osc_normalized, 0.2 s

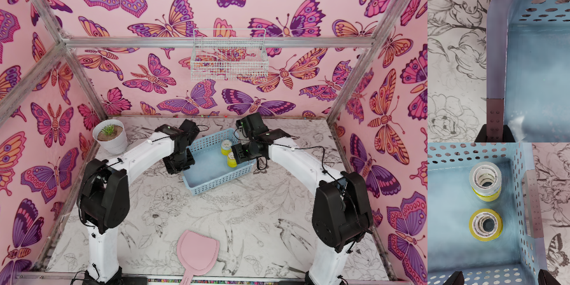R 437 -109 128, 46 19 -87, 37 -93 -1, 65. L 391 135 80, 18 9 -98, 45 -89 0, 12. Camera -52 -13 815, 62 2 -79, 2 -100 -1

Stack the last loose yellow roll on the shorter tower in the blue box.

[-0.038, -0.182, 0.023, 0.031, -0.099, -0.076, -0.42, 0.000, 0.000, 0.000, 0.000, 0.000, 0.000, 1.00]
